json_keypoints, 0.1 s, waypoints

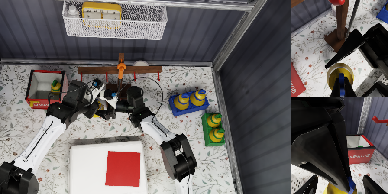R 450 62 179, 17 97 -16, 99 -17 1, 75. L 451 66 194, 50 -41 -76, -65 -76 -1, 8. Camera 2 -2 1205, 42 -13 -90, -6 -99 12
{"right": {"points": [429.6, -55.1, 198.4, 402.8, 69.7, 178.4, 496.8, 53.5, 179.0]}, "left": {"points": [391.7, 115.4, 285.0, 442.5, 55.0, 193.6, 460.5, 76.4, 193.8]}}

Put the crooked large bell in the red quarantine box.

{"right": {"points": [426.2, -86.5, 199.0, 401.8, 38.6, 178.2, 495.6, 20.3, 177.8]}, "left": {"points": [392.2, 149.4, 306.7, 455.6, 96.7, 219.0, 466.6, 113.4, 219.2]}}
